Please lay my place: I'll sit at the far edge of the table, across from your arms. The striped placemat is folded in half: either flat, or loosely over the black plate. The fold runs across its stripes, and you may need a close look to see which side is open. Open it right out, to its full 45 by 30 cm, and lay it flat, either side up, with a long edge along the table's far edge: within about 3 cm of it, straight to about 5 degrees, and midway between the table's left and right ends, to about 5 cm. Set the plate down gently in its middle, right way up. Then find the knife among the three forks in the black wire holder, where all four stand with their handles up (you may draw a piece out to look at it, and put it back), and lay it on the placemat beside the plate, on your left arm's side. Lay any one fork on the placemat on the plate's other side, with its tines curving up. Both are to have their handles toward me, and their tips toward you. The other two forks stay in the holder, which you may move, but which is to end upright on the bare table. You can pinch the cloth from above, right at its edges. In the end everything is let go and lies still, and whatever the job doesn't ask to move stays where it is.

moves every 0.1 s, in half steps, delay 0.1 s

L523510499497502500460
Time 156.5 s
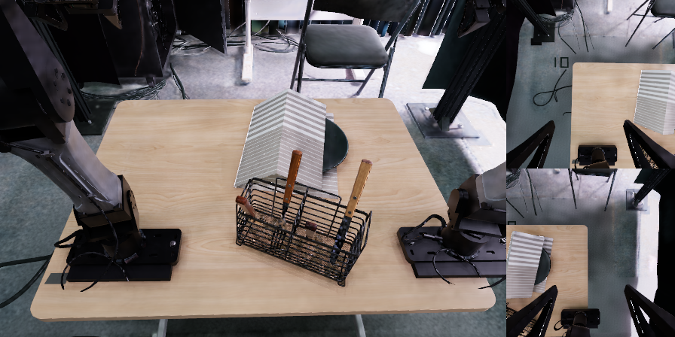C549 R604570389501589545600499500094 L426567389500588548600500502095

L544520497496502502460
L562528495494502500460
L562526492496500502475
L556520493499496501484
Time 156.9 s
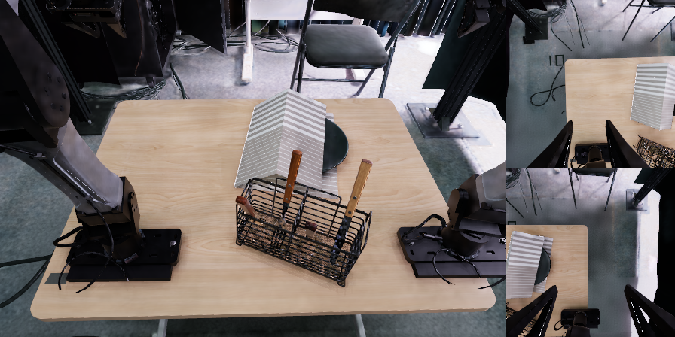C549 R604570389501589545600499500094 L434571389503590544600499496040

L555520494499494501500
L556522495499492501500
L558522497499492501500
L558524497499492501500
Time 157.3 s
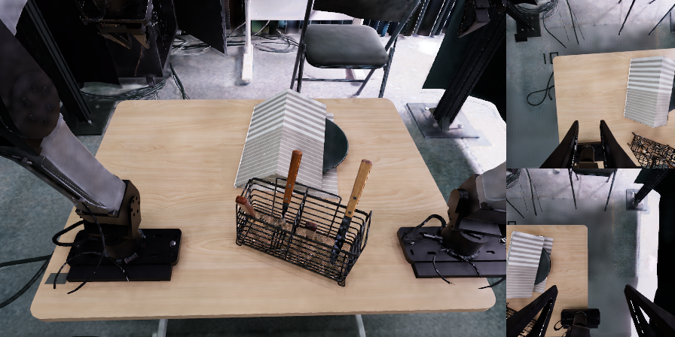C549 R604570389501589545600499500094 L446576388503591541600500493031

L559526498497492503500
L562532498494492503500
L568536501494492503500
L542530501494490503500
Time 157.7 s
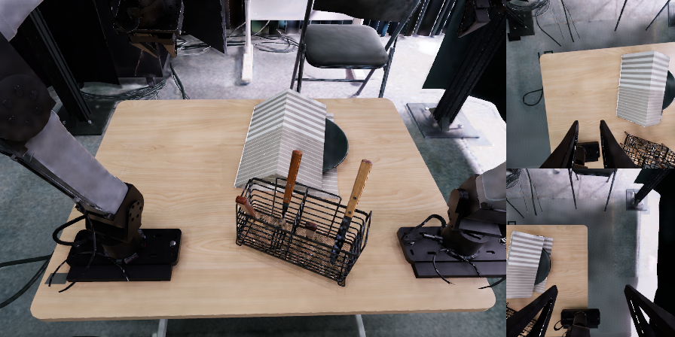C549 R604570389501589545600499500094 L458580386504592539600500490031

L542528501496492504500
L550528503496492504500
L545528501496494504500
L555534500494496503500
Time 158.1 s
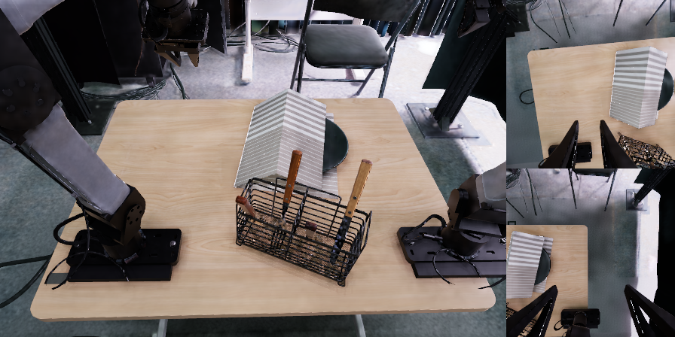C549 R604570389501589545600499500094 L468584386504593536599500490031

L557534501494494503500
L557534501494494503500
L566536499493496504500
L567532502496496504500
